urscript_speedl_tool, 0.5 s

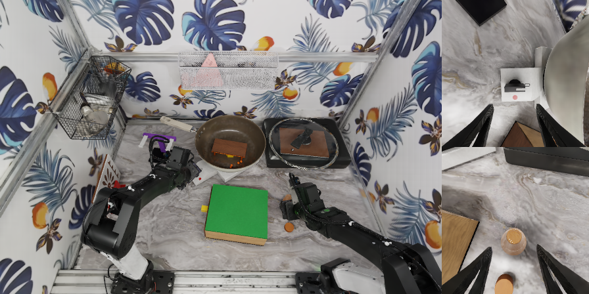R 278 850 390, -12 81 57, 98 0 19, 69. L -117 820 510, 20 81 55, 71 -51 49, 64. Camera 902, 1 78 62, 100 -1 0

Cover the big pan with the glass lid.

speedl(in_tool([0.130, 0.036, -0.061, -0.33, 0.13, 0.40]), a=5) # right
rq_move(63) # right
speedl(in_tool([0.000, 0.000, 0.000, 0.00, 0.00, 0.00]), a=5) # left
rq_move(80) # left
